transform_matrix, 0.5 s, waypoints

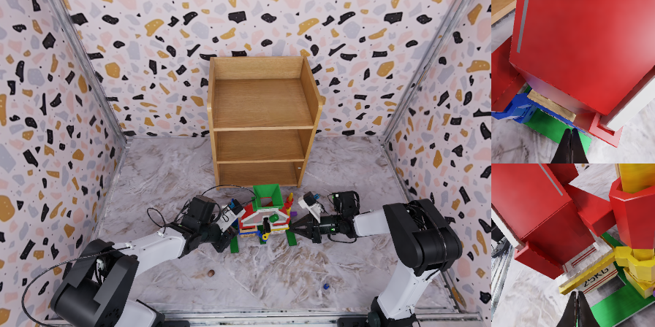R 288 -104 58, 9 93 -35, 84 -26 -48, 0. L 268 83 69, 33 -63 -70, -81 -57 14, 0. Camera -127 69 883, 64 -3 -77, -2 -100 2
right matrix: 0.536 0.840 0.086 0.288 0.256 -0.258 0.931 -0.104 0.804 -0.478 -0.354 0.058; gripper: 0.000
left matrix: 0.488 -0.810 0.327 0.268 -0.523 -0.571 -0.633 0.083 0.699 0.138 -0.702 0.069; gripper: 0.000

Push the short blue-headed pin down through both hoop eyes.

right matrix: 0.482 0.870 0.110 0.294 0.247 -0.255 0.935 -0.108 0.841 -0.423 -0.338 0.069
left matrix: 0.483 -0.802 0.351 0.270 -0.515 -0.584 -0.627 0.088 0.708 0.122 -0.695 0.072
